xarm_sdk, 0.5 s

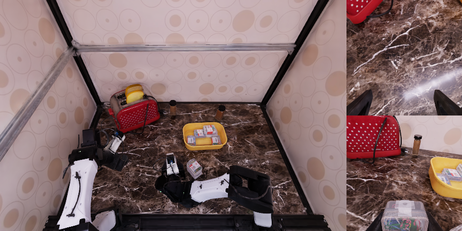R 254 67 103, 94 12 -31, 15 -99 8, 49. L 243 306 173, 44 -22 -87, -43 -91 1, 87. Camera -123 64 895, 65 -1 -76, 0 -100 0
right.set_servo_cartesian([253.6, 67.1, 102.8, 165.6, -71.4, 22.4])
right.set_gripper_position(439)
left.set_servo_cartesian([243.5, 306.3, 172.8, 179.5, -29.5, -24.9])
left.set_gripper_position(789)

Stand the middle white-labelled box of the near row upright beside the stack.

right.set_servo_cartesian([254.7, 75.4, 74.1, 149.4, -87.4, 38.0])
right.set_gripper_position(345)
left.set_servo_cartesian([243.3, 306.2, 172.7, 179.3, -29.5, -24.9])
left.set_gripper_position(792)
